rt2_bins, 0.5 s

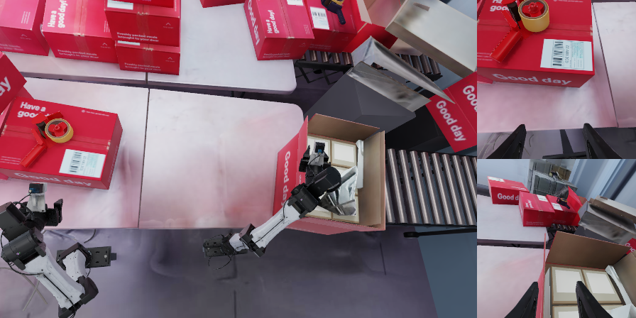R 316 -566 514, 90 -33 -28, -24 -92 31, 42. L 189 351 330, 67 -5 -74, -8 -100 -1, 62. Camera -9 -23 1415, 29 -25 -92, -8 -97 24

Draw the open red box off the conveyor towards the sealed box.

0 130 126 113 138 135 129 141 128 128 128 128 128 128 89
